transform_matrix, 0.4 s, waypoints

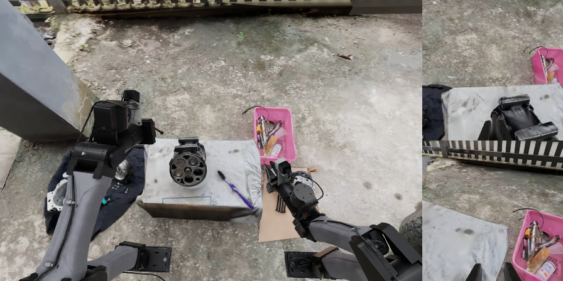R 328 -152 352, 89 39 -23, 41 -91 1, 23. L 379 254 554, 72 -18 -67, -9 -98 17, 7. Camera 50 47 1106, 45 3 -89, 3 -100 -2
right matrix: 0.206 0.407 0.890 0.328 0.104 -0.913 0.394 -0.152 0.973 0.012 -0.230 0.352; gripper: 0.023
left matrix: 0.689 -0.086 0.720 0.379 0.066 -0.981 -0.181 0.254 0.722 0.172 -0.670 0.554; gripper: 0.007

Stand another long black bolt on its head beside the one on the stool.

right matrix: 0.576 0.097 0.812 0.317 -0.003 -0.993 0.121 -0.237 0.818 -0.072 -0.571 0.216; gripper: 0.021
left matrix: 0.798 0.031 0.602 0.447 0.034 -0.999 0.007 0.312 0.602 0.015 -0.798 0.424; gripper: 0.001
